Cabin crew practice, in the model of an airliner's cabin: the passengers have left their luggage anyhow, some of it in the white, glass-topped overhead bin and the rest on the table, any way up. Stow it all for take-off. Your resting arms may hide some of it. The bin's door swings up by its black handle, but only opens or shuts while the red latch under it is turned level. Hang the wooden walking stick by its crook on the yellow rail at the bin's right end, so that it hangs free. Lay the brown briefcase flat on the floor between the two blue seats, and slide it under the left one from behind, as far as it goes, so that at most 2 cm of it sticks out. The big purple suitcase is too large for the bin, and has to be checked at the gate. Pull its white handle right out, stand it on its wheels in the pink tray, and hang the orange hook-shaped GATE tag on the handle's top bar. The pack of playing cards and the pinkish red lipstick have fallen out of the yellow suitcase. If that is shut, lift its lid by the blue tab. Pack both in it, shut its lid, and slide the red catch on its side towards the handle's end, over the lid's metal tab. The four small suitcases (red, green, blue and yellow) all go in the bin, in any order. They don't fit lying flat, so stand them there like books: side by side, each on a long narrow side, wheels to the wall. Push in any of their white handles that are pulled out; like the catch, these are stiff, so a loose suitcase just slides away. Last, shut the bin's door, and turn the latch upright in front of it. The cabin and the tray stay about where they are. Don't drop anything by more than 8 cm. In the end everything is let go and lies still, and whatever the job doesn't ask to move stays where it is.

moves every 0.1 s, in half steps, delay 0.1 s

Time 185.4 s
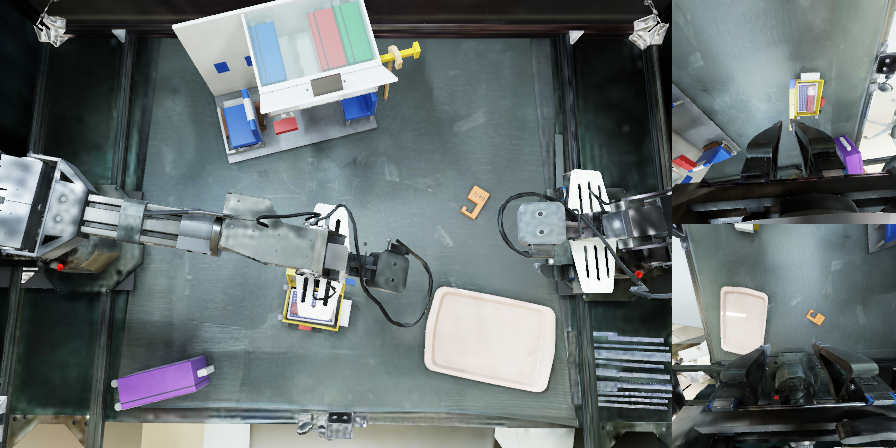C580 R567671276467594500500500600062 L492684269503600501486501401007

L494578523501500502500
L487574509
L482556505503500508500
L481542508501498509500
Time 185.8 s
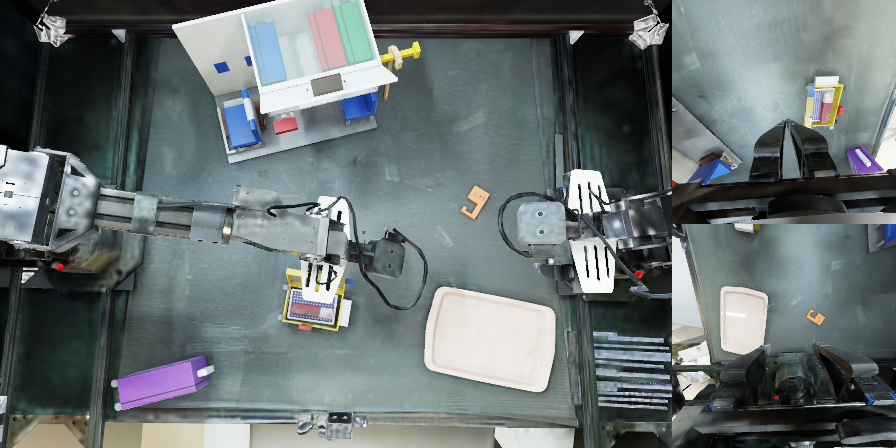C580 R567671276467594500500500600062 L492695272504600501486501401000

L486526505500498507500
L490516502
L492512506
L493510505
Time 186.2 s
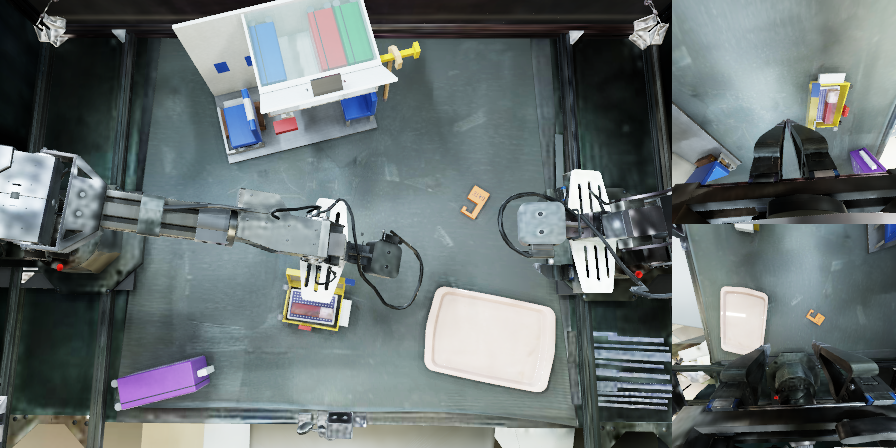C580 R567671276467594500500500600062 L491698273502600501486502401000

L493510505
L493508505
L495506506
L498504504
L500504503
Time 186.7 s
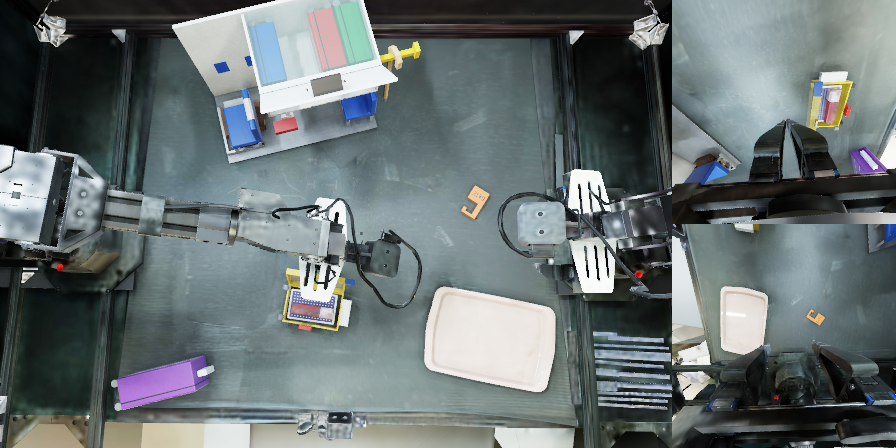C580 R567671276467594500500500600062 L491699273501600501486501401000

hold
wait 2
L494498475
L489498446
L490494431
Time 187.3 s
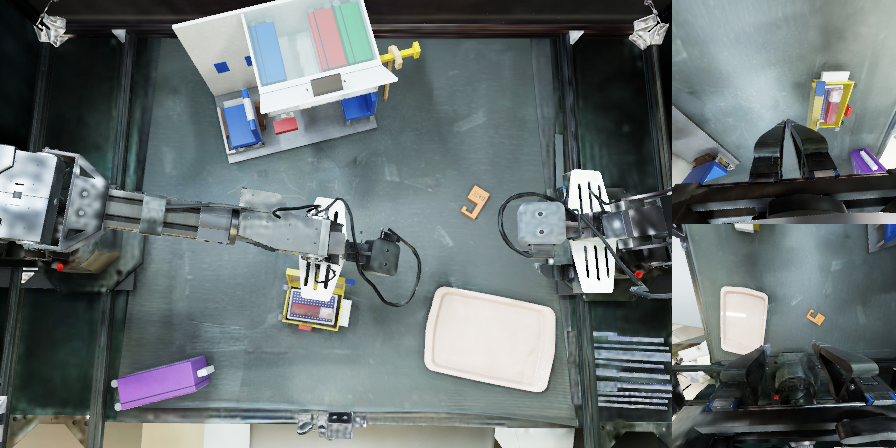C580 R567671276467594500500500600062 L490700272500600501488501401000

L489492425
L489492432
L491492435
L492498437
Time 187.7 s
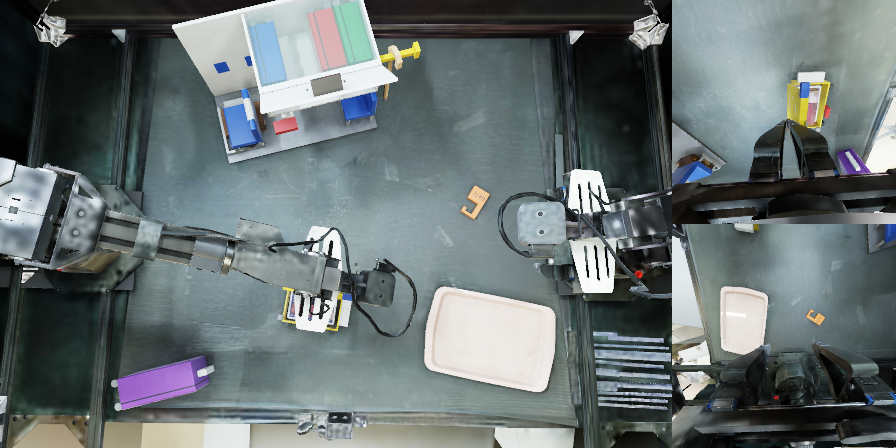C580 R567671276467594500500500600062 L488700261500600501488501401000

L493506439500504497500
L498504455
L499510464
L499514471
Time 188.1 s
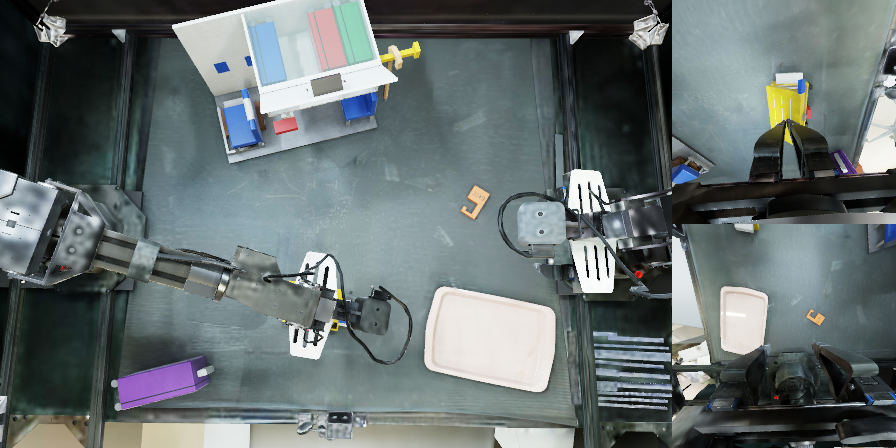C580 R567671276467594500500500600062 L487701252501600501486501401000

L498518472
L497514478
L496512483
L498512487
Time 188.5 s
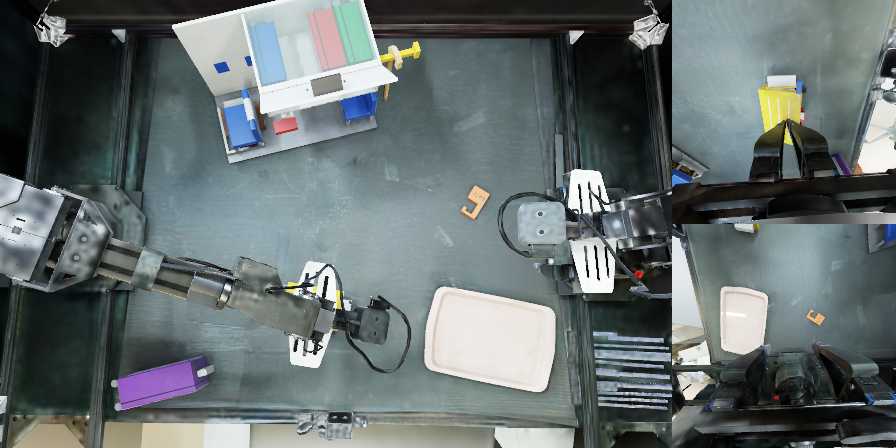C580 R567671276467594500500500600062 L487704249501600501487501401000

L496516488
L495518489
L496516488
L496514488
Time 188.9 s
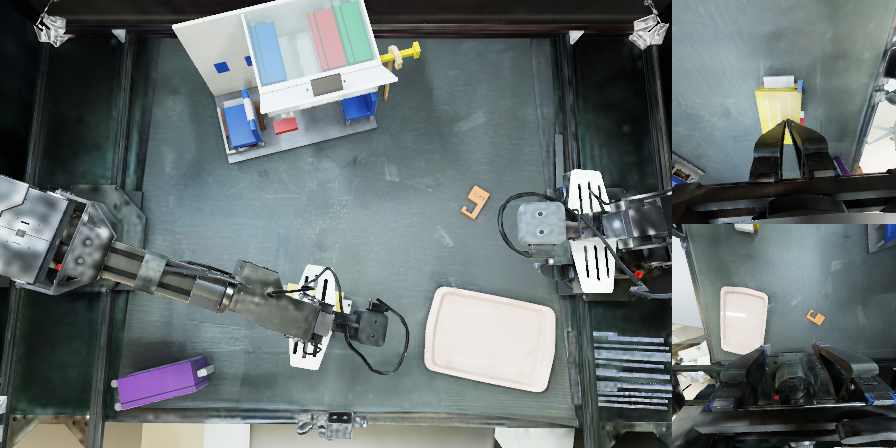C580 R567671276467594500500500600062 L487706249501600501487501401000

L496508491
L497502492
L498500494
L500498493
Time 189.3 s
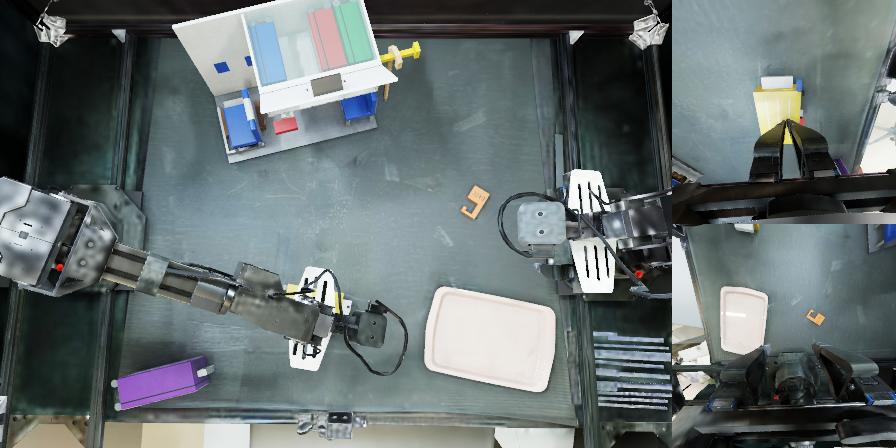C580 R567671276467594500500500600062 L486708248501600501487501401000

L500498493
L498500494
L498500494
hold
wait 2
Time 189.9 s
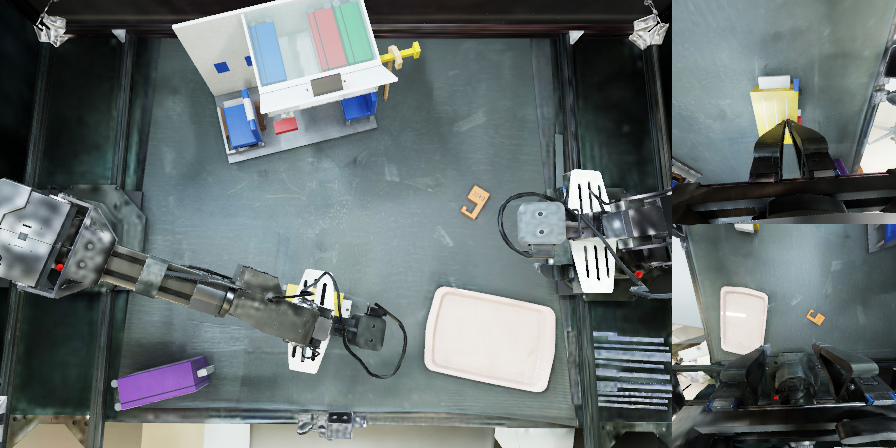C580 R567671276467594500500500600062 L486708247501600501486501401000

hold
R446504486484502533500 L493458493504498499500
R393508473469504563500 L486418483507496500500
R381522466463508573500 L478424462517492483500
R393534463463510563500 L475446444527488466500
R407546455470508551500 L463482448535490466500
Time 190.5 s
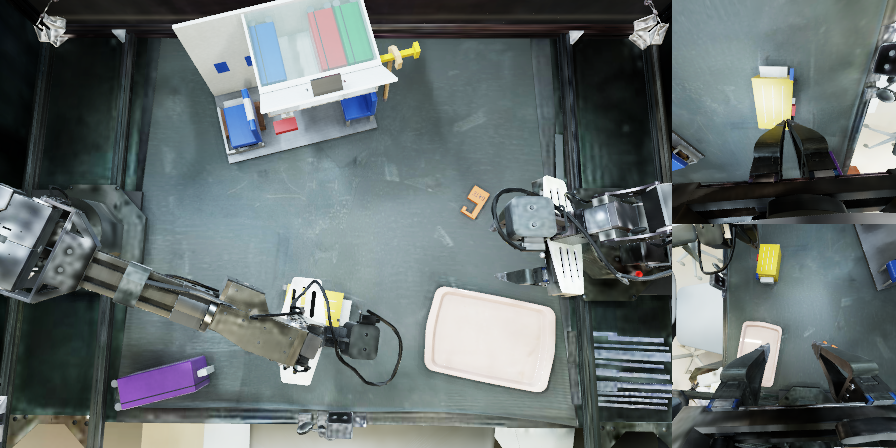C580 R550673271438578486499516599062 L482700244504599510493510401000

R415556455474508540500 L456500462536492472500
R415558449484508533500 L472504488529494479500
R418560450491512526500 L489500505521496485500
R428552453502510523500 L498496511511498492500
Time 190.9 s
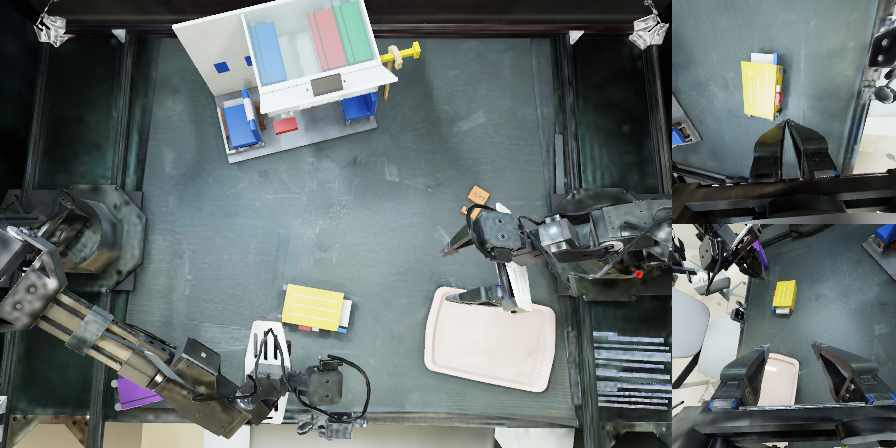C580 R533683262421558480497529596062 L476700237518594528501529404000

R452538470507510517500 L501494509505498497500
R448544475513516515500 L502494506
R438554471523522518500 L502494503
R424556458533524523500 L501494504
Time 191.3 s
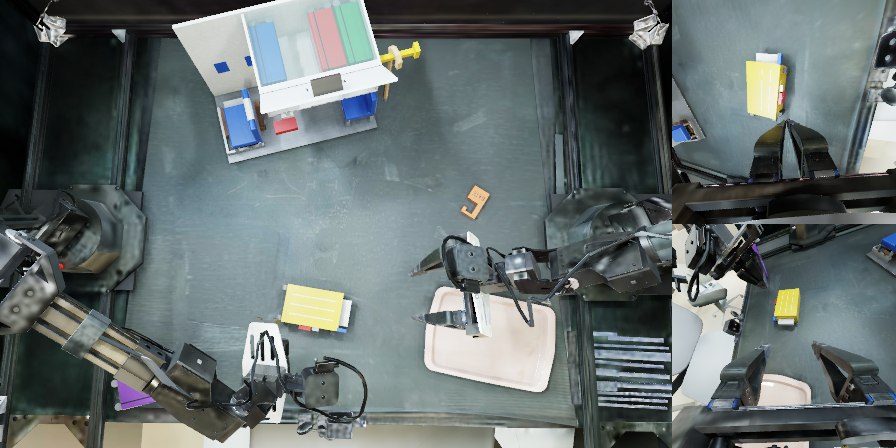C580 R522692256414551489501524597062 L475700238519593532502532405000

R432552460537522521500 L502494503
R444550466533522516500 L501496502
R462542478520516508500
R473534482511510502500 L503496500
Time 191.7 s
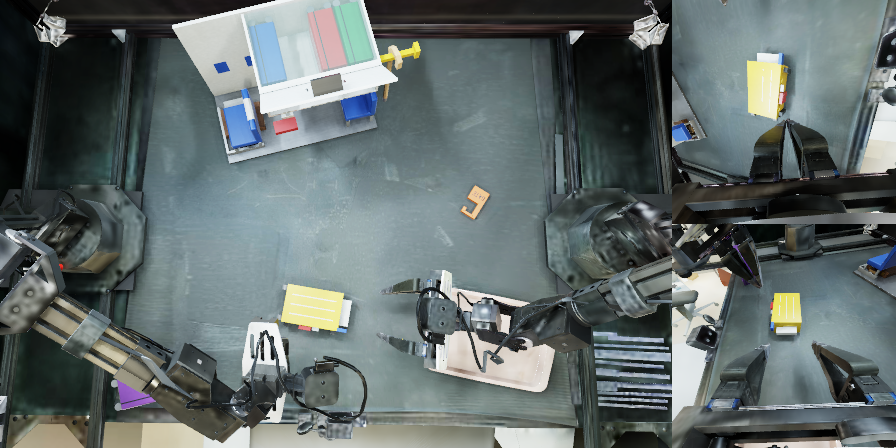C580 R512703249410543509512504599062 L475700238519593532502532405000

R486516490504504502500 L503496500
R494500495
R495488493
R495486493
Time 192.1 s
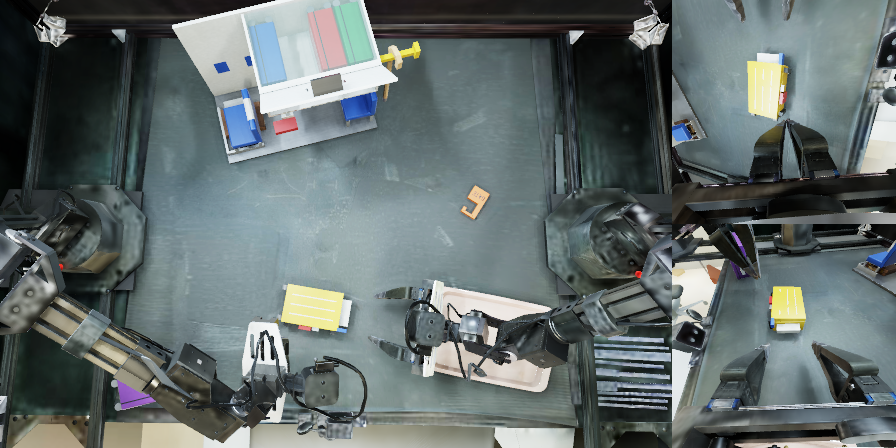C580 R510708248411543514515500599062 L475700238519593532502532405000

R497486495
R498486494
R498488494
R498488497
R497490500
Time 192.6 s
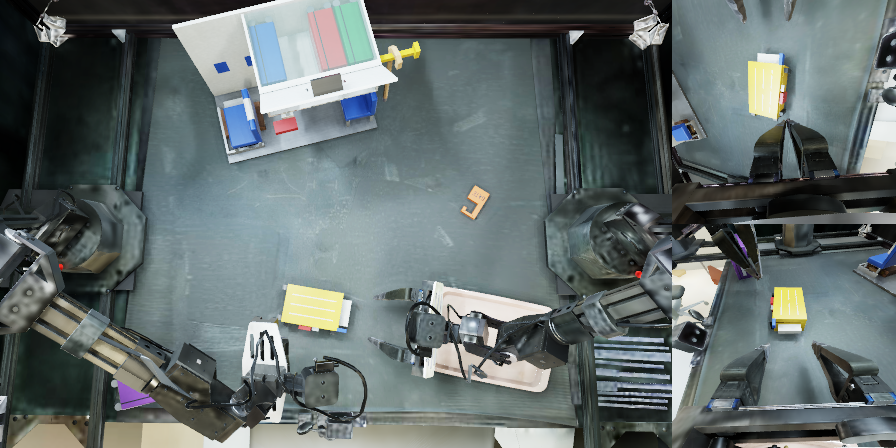C580 R509707248411543514515500599062 L475700238519593532502532405000

R497492500
R500494500
hold
hold
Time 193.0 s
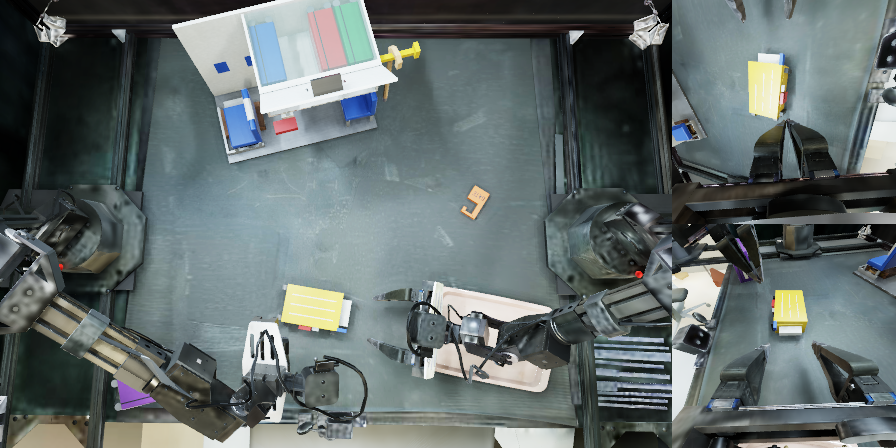C580 R509706247410542513515501599062 L475700238519593532502532405000

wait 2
R485518506499502498500 L506516508
R474532511 L512530514499500498500
R468542513 L513540518
R476536512 L504538517
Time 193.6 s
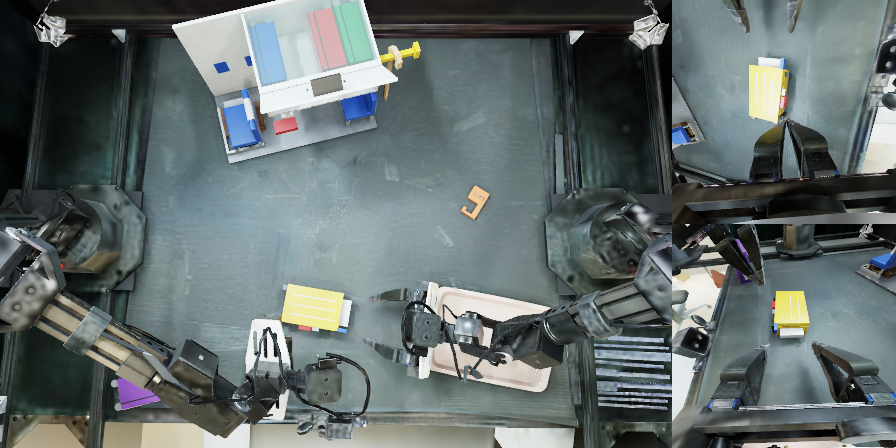C580 R506708248410541513515502599062 L477701239521593531503531405000

R479530508 L498540514
R476524504 L495540511
R479524505 L494540512
R482522505 L495536513503500505500
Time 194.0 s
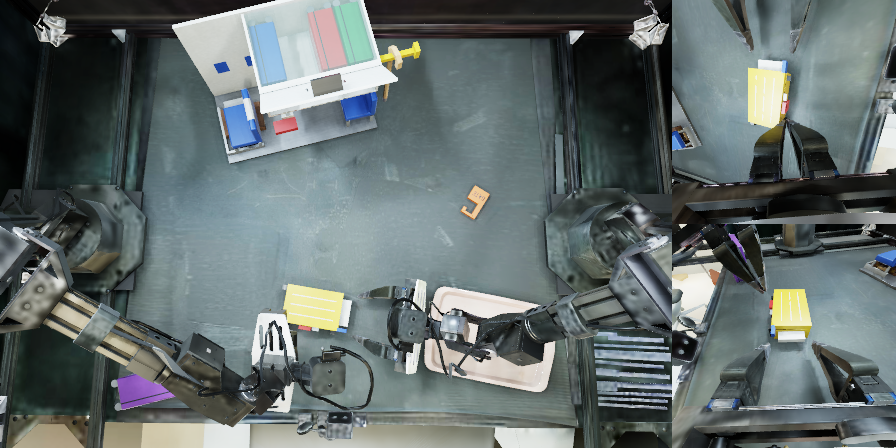C580 R502711248410541513515501599062 L479705240522593530503530405000

R483522504 L494532512503500505500
R483520504 L494532512503500505500
R485520506 L492532510503500505500
R487522506 L495532511
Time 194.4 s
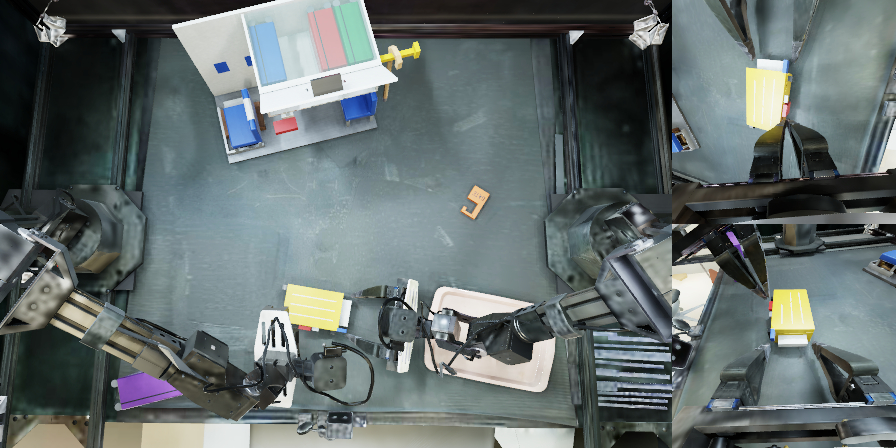C580 R499713249410541513515501599062 L479707241522593531503531405000

R492518503 L491528509503500505500
R497514502 L491524509
R498510504 L492520506
R499510506 L490520507503500505500
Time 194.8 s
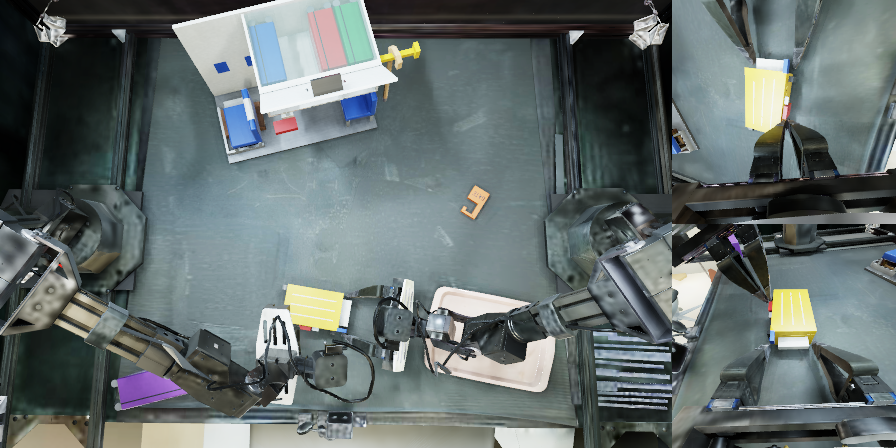C580 R498714249410541513515501599062 L479709242522593531503531405000

R501510504 L490520507503500505500
R499510506 L493514505
R500506503 L497506502
hold
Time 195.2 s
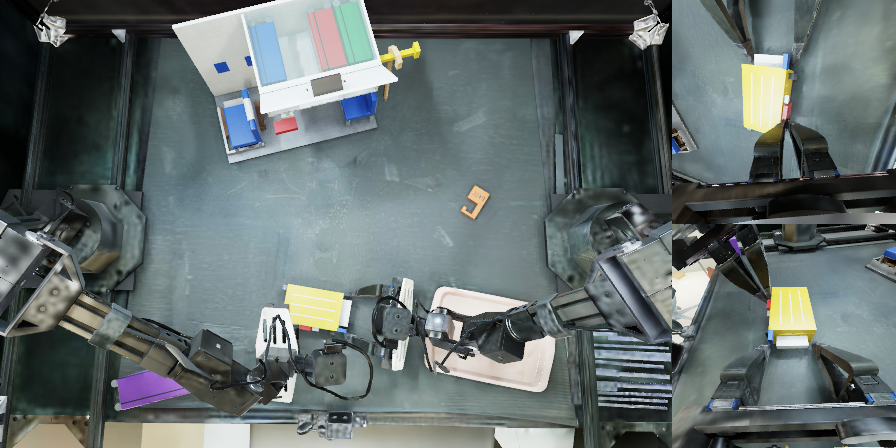C580 R498715249410542514515501599062 L478711243520593532503532405000

hold
hold
hold
R500500500500500500471
R500500500500500500471
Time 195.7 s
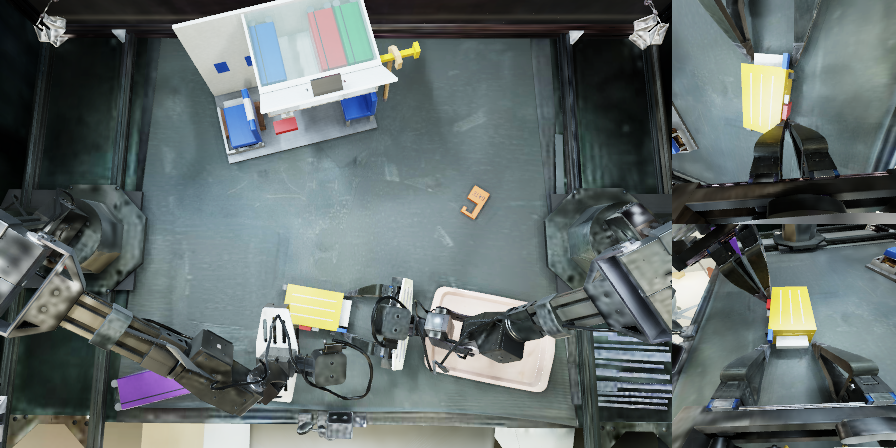C580 R498715249410542513515501599057 L478711243520593532503532405000

R500500500500500500483
R501500502500500500490
R500500500500500500490
R500500500500500500490
L506500498
L512500499
L519498499
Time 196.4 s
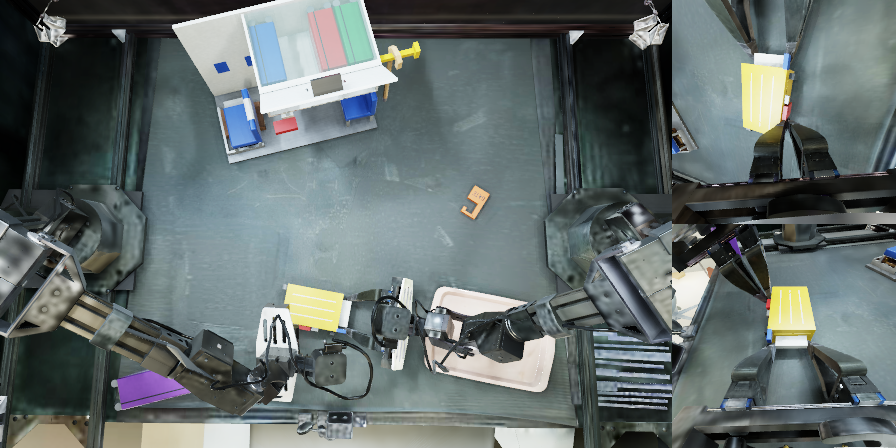C580 R498715249410542513515501599046 L478711243520593532503532405000

L523496498
L522494497
L522494497
L524494496
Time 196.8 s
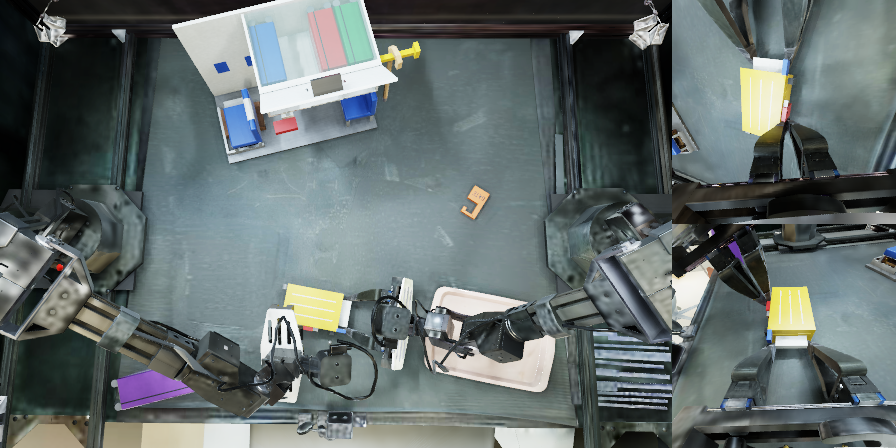C580 R498715249410542513515501599046 L480712243519593533502533406000

L524496496
L518494497
L514494495
L512494496
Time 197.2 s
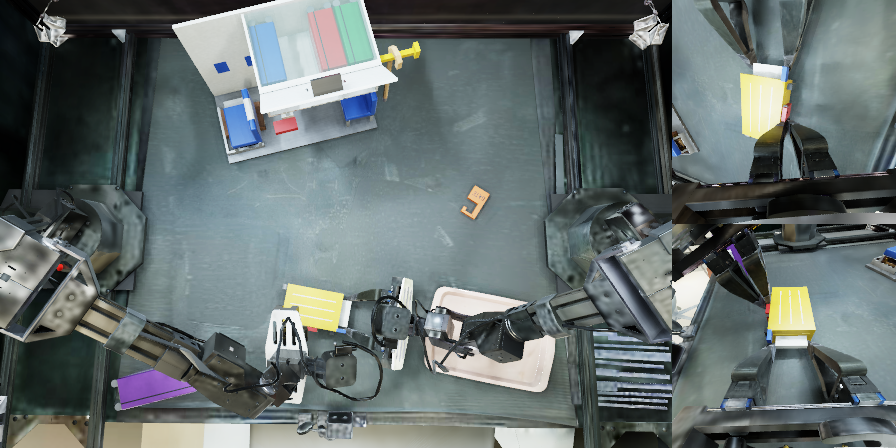C580 R498715249410542513515501599046 L482712242519593533503533406000

L510494498
L509494499
L510496498
L512494499
L509494499
L510494498
L480450482500498500514
L448406468501494502505
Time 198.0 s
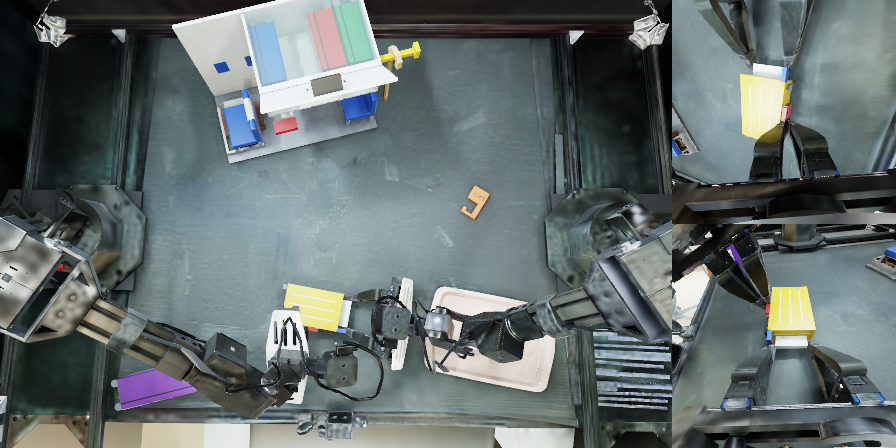C580 R498715249410542514516501599046 L482711242518593533503533406001

R502476499500498497490 L411400450490478500500
R505450497 L388418435479464495500
R500422503497502502490 L367442437474456498508
R494406509492508513490 L356456442475454503508
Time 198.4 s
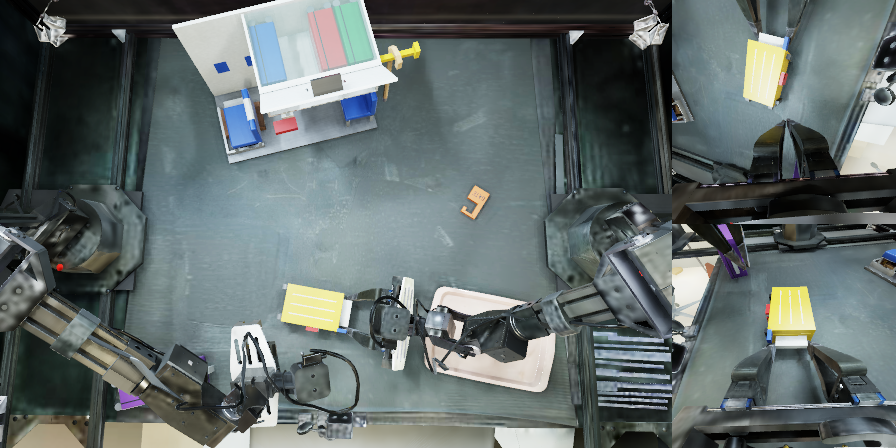C580 R498712250411544513515500599046 L468697235514595529519526405002

R491406529481518525490 L351460448475454506509
R490408541473524538490 L351460451473452504505
R489416554466528549490 L351462451473454504507
R491422557464528553490 L352464453476454504505
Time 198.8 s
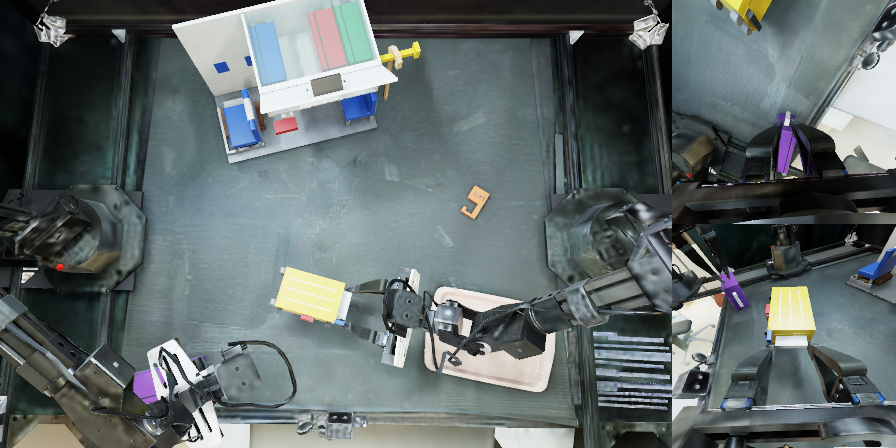C580 R497698254407533519525516595046 L443690225506599515549511413012

R495430555464526553490 L366470460479462505507
R495436552464524550490 L380476469483466507500
R498446553465524547490 L415484484487478506500
R498454553465526547490 L443492491492486506500
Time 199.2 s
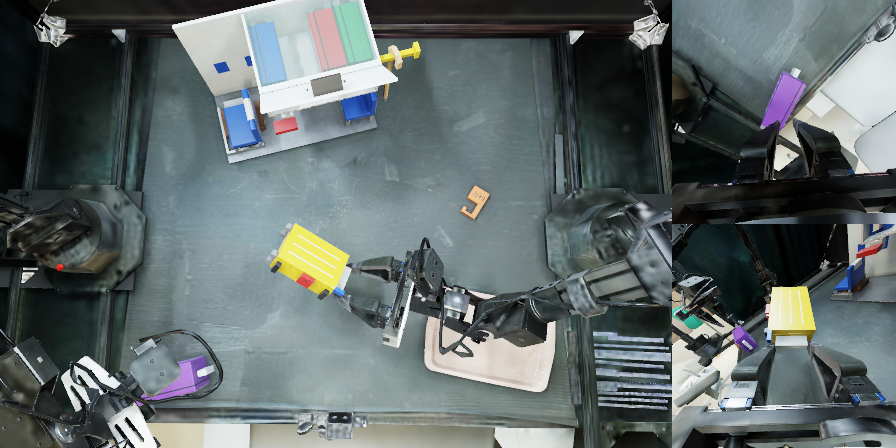C580 R496687264405510530531549582046 L422684218502600502569500428019

R499458554465526544490 L466500500498494504500
R498460553465526544490 L480504499
R494456553463528545490 L486508500
R494456553462528544490 L487508502
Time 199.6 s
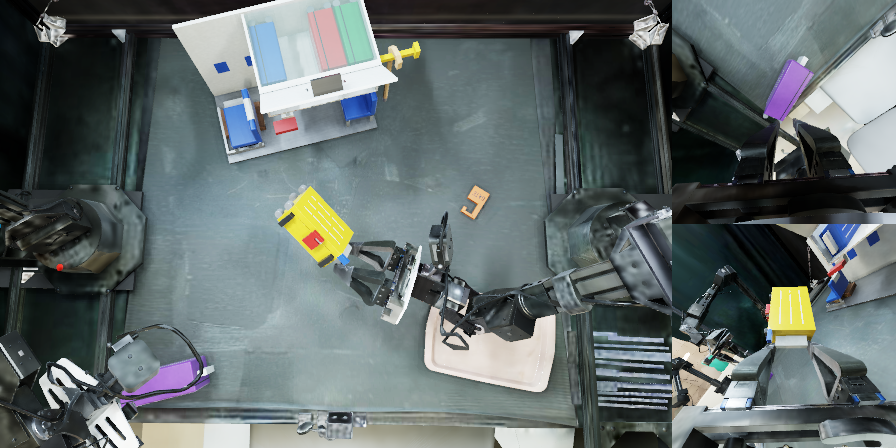C580 R496681273411494545526575561046 L418682217501600499573499431019

R494456553462528544490 L487508502
R494456553462528544490 L487508502
R494458553464530543490 L490506502
R492458555464530543490 L494504502
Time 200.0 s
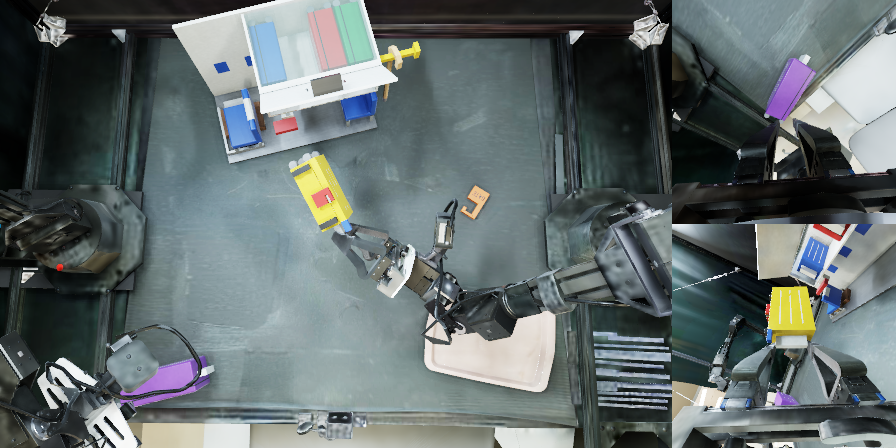C580 R495674283423486562512593535046 L417683217500600500572499431019

R490468556467526536490
R489478557472522530490
R486494554485512518490
R483508546497504507490
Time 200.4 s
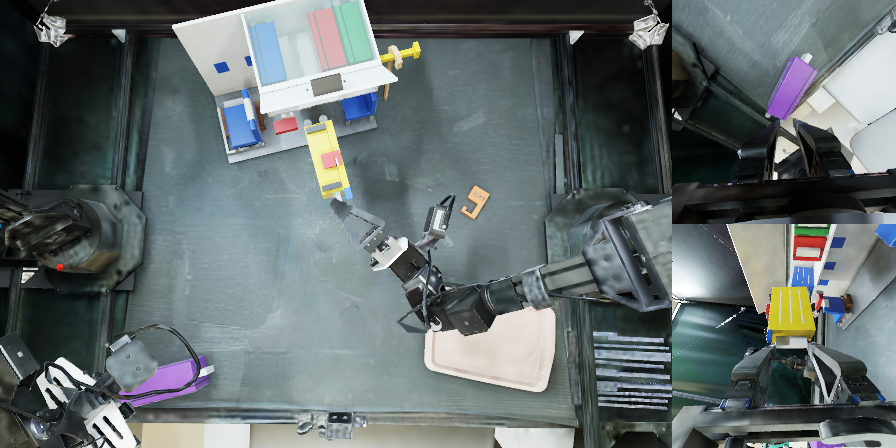C580 R493671292436486576495599515046 L416683217500600500572500431019

R488508528
R491500509
R494494495
R494494492
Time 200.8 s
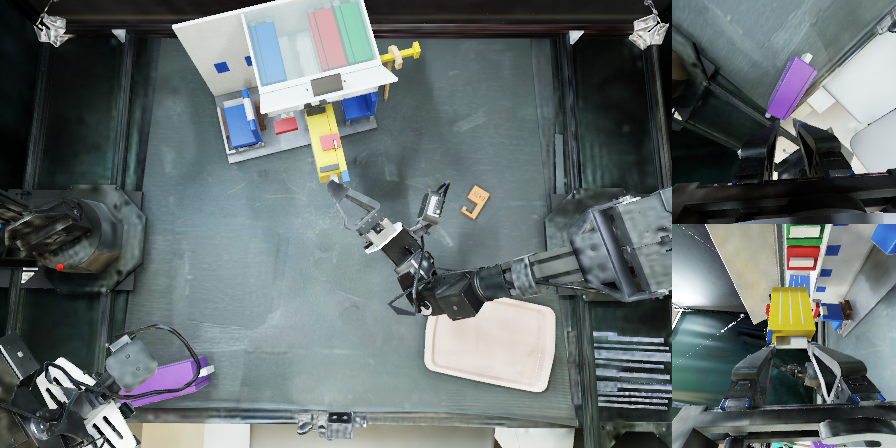C580 R492672298438486577494599514046 L416683217500600500572500431019

R495494493
R494494492
R495494493
R497496495
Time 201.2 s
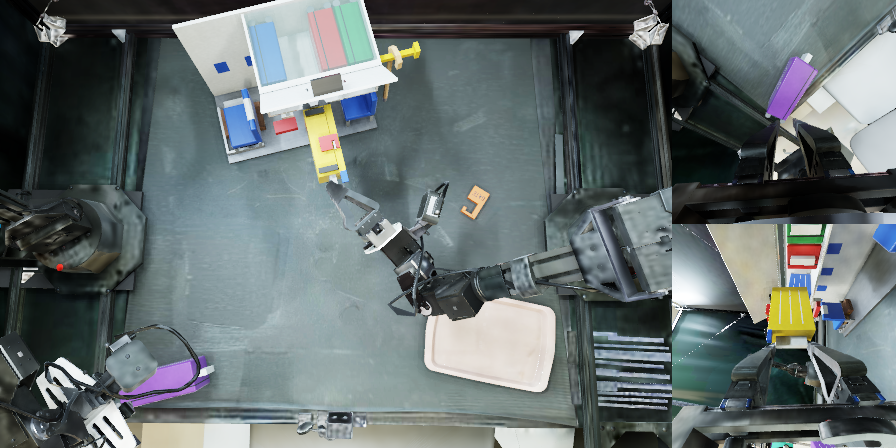C580 R492672298438485577494599514046 L416683217500600500572500431019

hold
hold
hold
hold
hold
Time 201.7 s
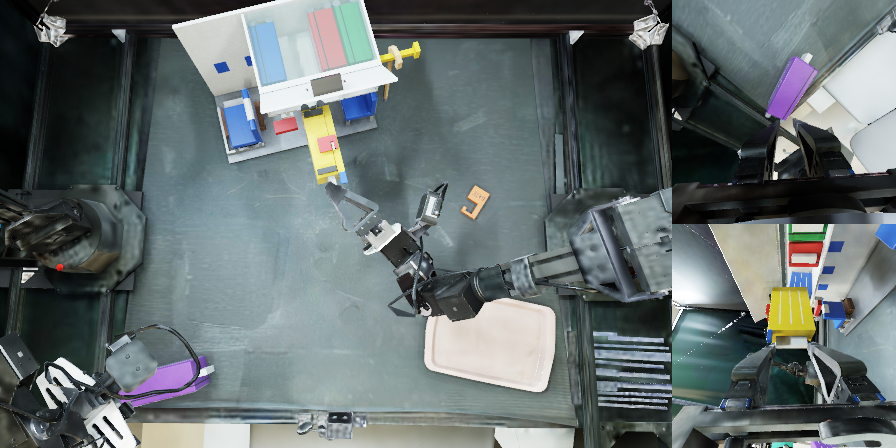C580 R492672297437485576494599515046 L416683217500600500572500431019

hold
R499506516
R495512531
R494518541
R496520549
R500516534
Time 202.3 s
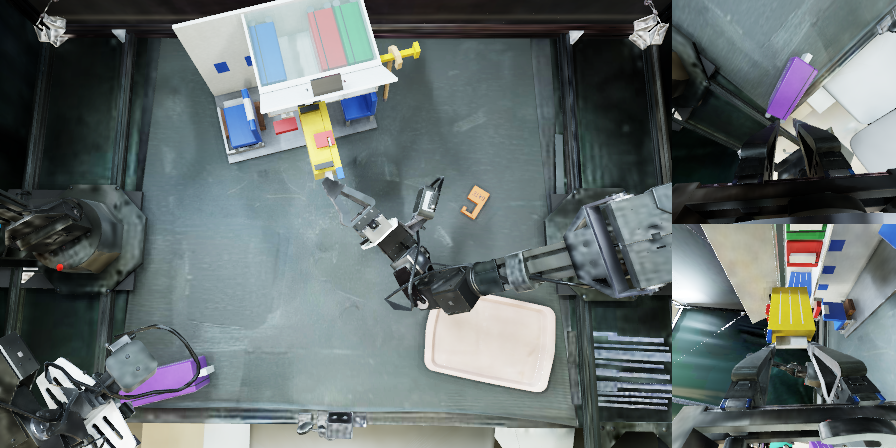C580 R490673300437484576494599515046 L416683217500600500572500431019

R500514527
R499514523
R498516526
R501514526
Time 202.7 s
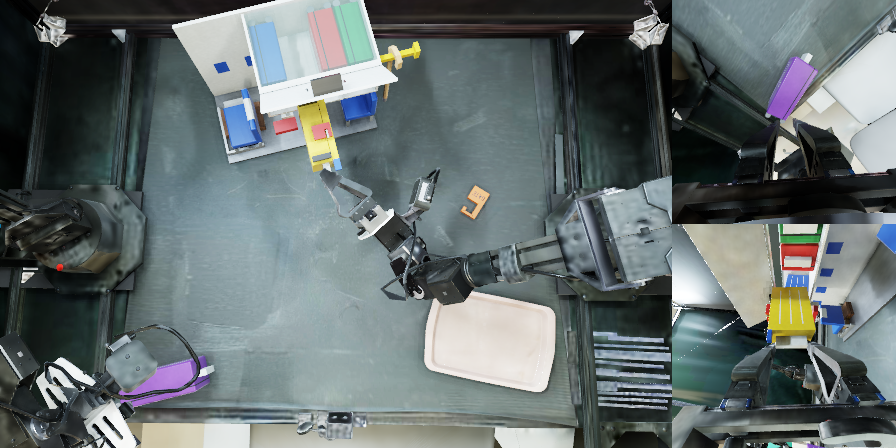C580 R490675303437484576494599516046 L416683217500600500572500431019

R501512522
R499510520
R498512521499500498490
R499510523
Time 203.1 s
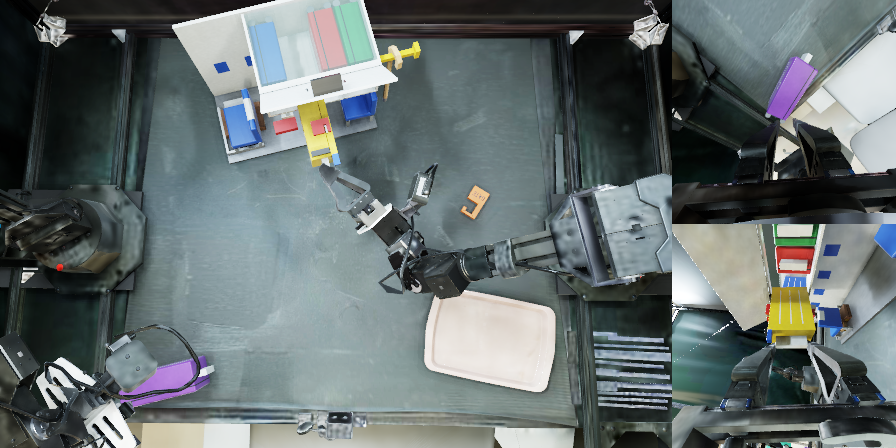C580 R489677306437484576494599516046 L416683217500600500572500431019

R501508519
R502506513
R502504510
R502502510
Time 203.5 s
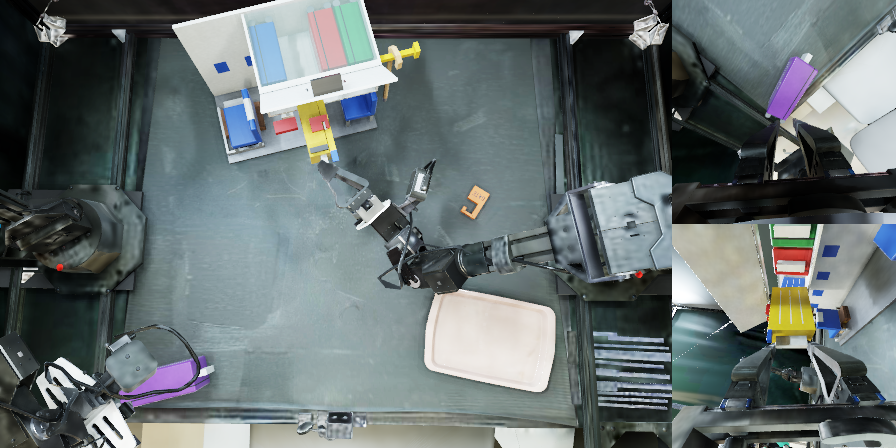C580 R489677307436484575495599516046 L416683217500600500572500431019

R502502510
R502502510
R501502509
R503502508
R503504508
R503502508
R503502505
R503500505
R502500503
R503500505
R502500503
hold
hold
R502502503
R502502503
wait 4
R496500515494500495490
R491496529487500492490
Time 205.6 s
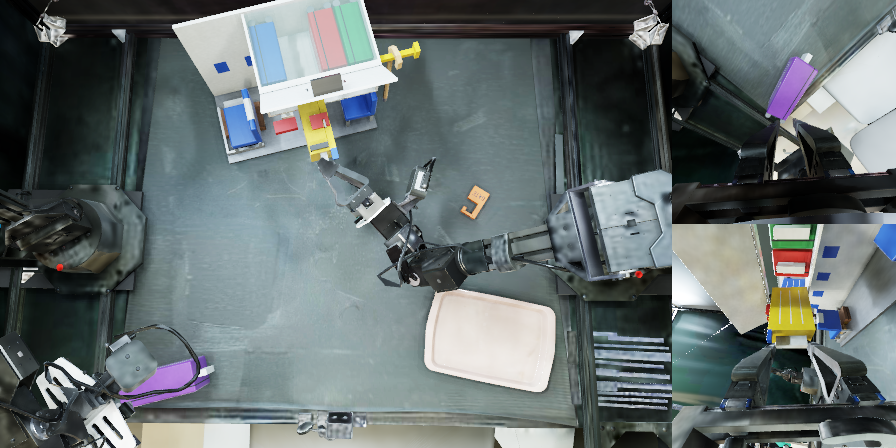C580 R489677308436485576494599515046 L416683217500600500572500431020

R488492545484500492490
R487494551485500493490
R485494552488500496490
R486494549490500497490
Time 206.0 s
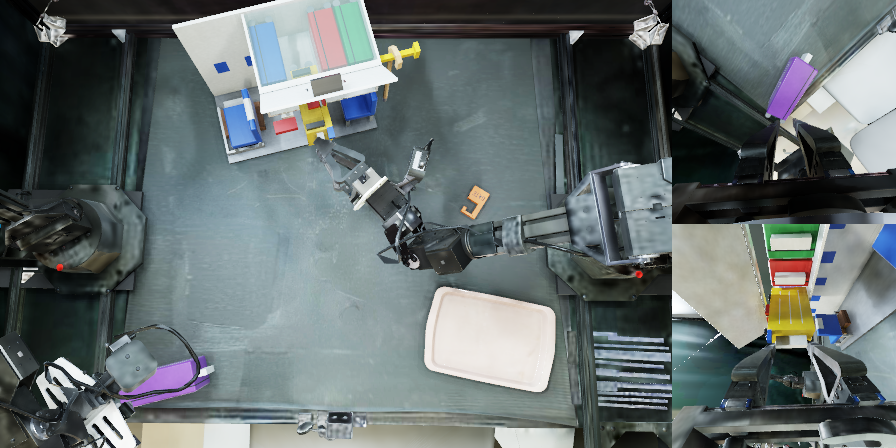C580 R487675316437493577497600506046 L416683217500600500572500431020

R488496528495498496490
R489498522
R487498519
R486496522
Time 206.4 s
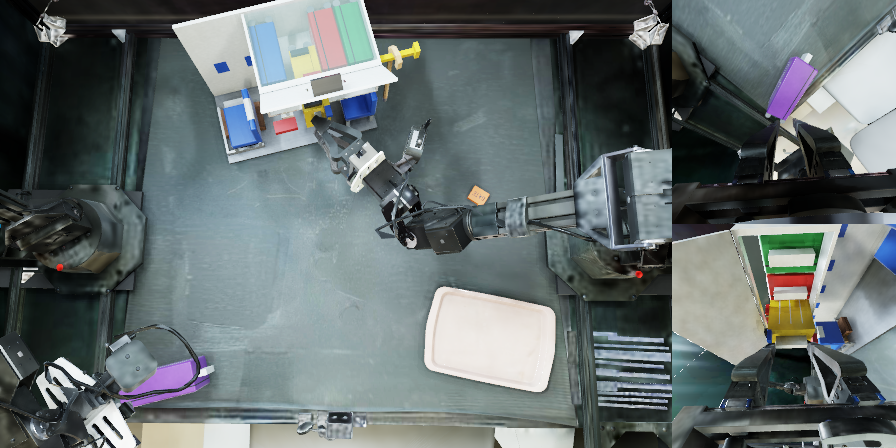C580 R487674323437497578498600502046 L416683217500600500572500431020

R485498513503498500490
R485498506
R485500506
R485498506
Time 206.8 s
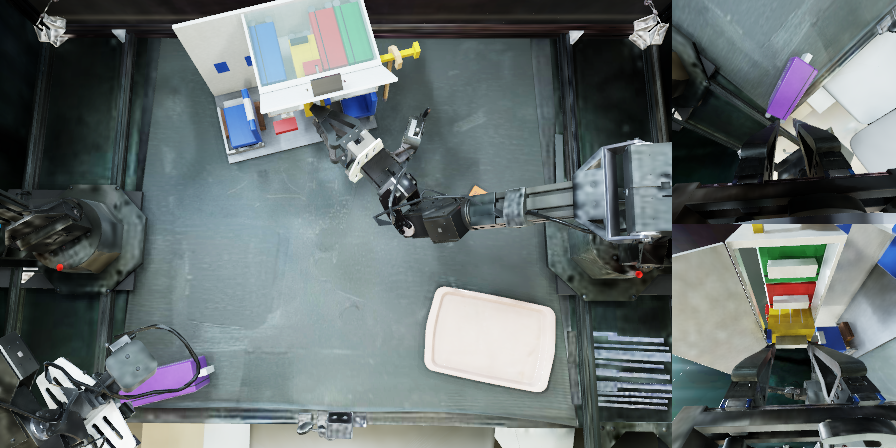C580 R486674327438498578498600501046 L416683217500600500572500431020

R483498507
R483496507
R483496504
R486498498
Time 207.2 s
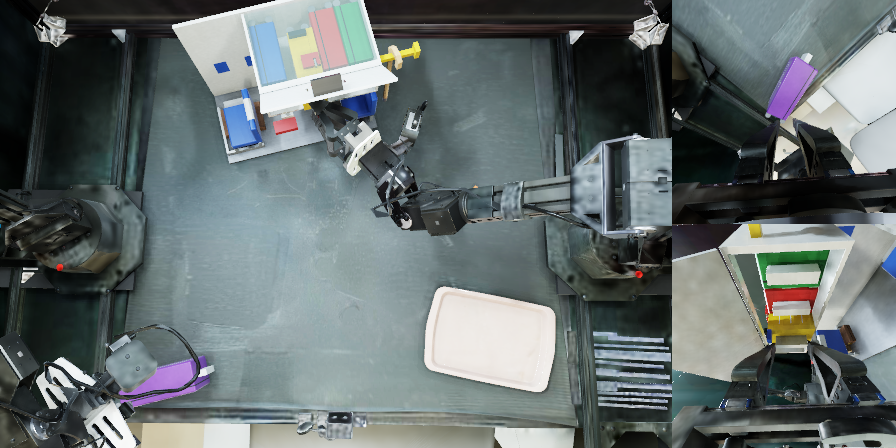C580 R485674330438498578498600501046 L416683217500600500572500431020

R487496492
R488496489
R488496489
R488496489
R489498488
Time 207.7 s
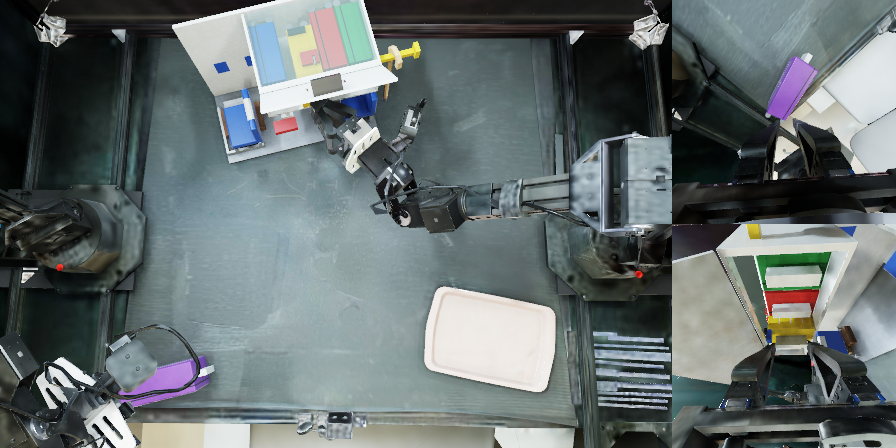C580 R485674331438498578498600501046 L416683217500600500572500431020

R490498490
R492496489
R494496492
R497496492
